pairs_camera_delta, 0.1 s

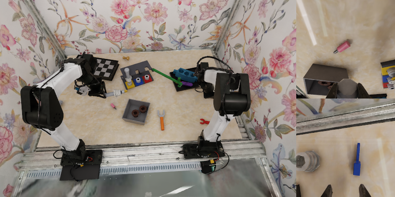R 385 -24 924, 59 34 73, -6 92 -38, 36. L -239 -21 859, 30 49 82, -3 -85 52, 27. Camera 834, -3 -53 -85

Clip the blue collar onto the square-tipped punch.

R: position x=+10 y=+2 z=-12 rotation rx=-0.9 ry=+3.4 rz=-0.5 grip=-1 | L: position x=+0 y=+0 z=+0 grip=-27
